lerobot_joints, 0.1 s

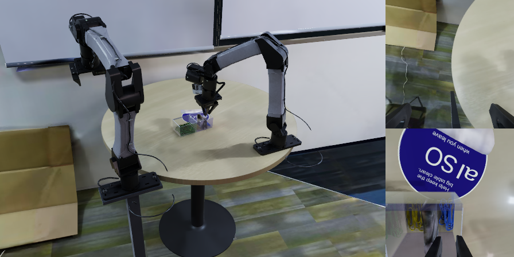R joints 42 97 68 -53 11 34, 260 -111 68, 21 -5 -98, 12 -99 7, 17. L joints 11 76 98 -85 7 10, 270 346 301, 47 -2 -88, -2 -100 2, 92. Camera -909 476 815, 77 -34 -54, -40 -91 0
{"right_j1.pos": 41.9, "right_j2.pos": 96.6, "right_j3.pos": 67.8, "right_j4.pos": -53.0, "right_j5.pos": 10.8, "right_j6.pos": 33.9, "right_grip.pos": 19, "left_j1.pos": 11.3, "left_j2.pos": 75.7, "left_j3.pos": 98.2, "left_j4.pos": -84.7, "left_j5.pos": 7.2, "left_j6.pos": 10.3, "left_grip.pos": 100}

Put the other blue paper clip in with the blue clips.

{"right_j1.pos": 41.1, "right_j2.pos": 96.3, "right_j3.pos": 69.4, "right_j4.pos": -53.9, "right_j5.pos": 9.8, "right_j6.pos": 33.6, "right_grip.pos": 25, "left_j1.pos": 11.3, "left_j2.pos": 75.7, "left_j3.pos": 98.2, "left_j4.pos": -84.7, "left_j5.pos": 7.2, "left_j6.pos": 10.3, "left_grip.pos": 100}
